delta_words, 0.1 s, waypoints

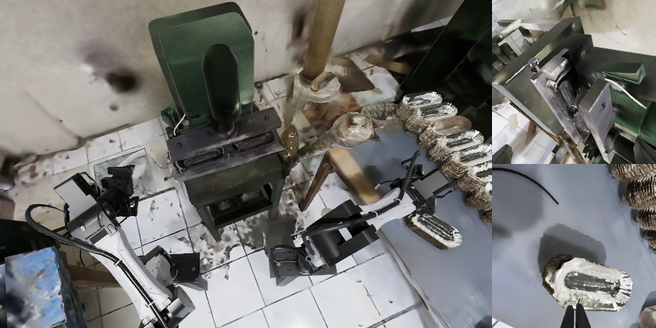R 528 840 289, 61 78 14, 78 -55 -30, 1. L -331 698 311, 7 65 75, 5 -76 65, 92. Camera 984, -2 88 47, 100 2 0

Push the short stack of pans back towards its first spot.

R right 28 down 24 away 21 tipnear 7 cw 27 tipleft 4 open 1 L right 1 down 1 tipaway 0 open 1
